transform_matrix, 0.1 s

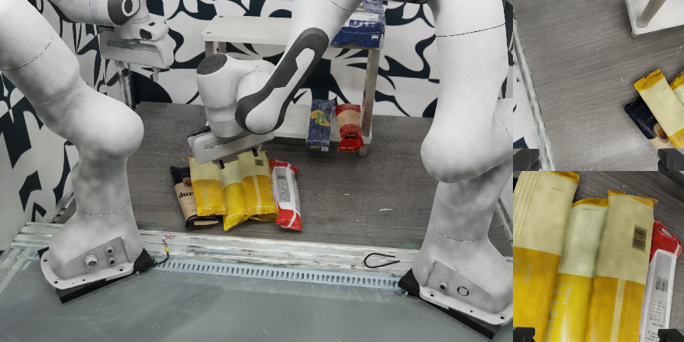R 235 111 140, 24 -15 -96, 37 -90 23, 78. L 388 391 285, 2 -1 -100, -28 -96 0, 77. Camera -879 -59 826, 84 9 -54, 11 -99 0
right matrix: 0.895 0.373 0.244 0.235 0.414 -0.899 -0.145 0.111 0.165 0.231 -0.959 0.140; gripper: 0.078
left matrix: 0.960 -0.280 0.023 0.388 -0.280 -0.960 -0.005 0.391 0.024 -0.001 -1.000 0.285; gripper: 0.077

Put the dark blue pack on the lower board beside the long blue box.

right matrix: 0.904 0.332 0.271 0.225 0.384 -0.907 -0.170 0.154 0.189 0.258 -0.947 0.110
left matrix: 0.955 -0.295 0.014 0.384 -0.295 -0.955 0.003 0.410 0.012 -0.007 -1.000 0.290; gripper: 0.078
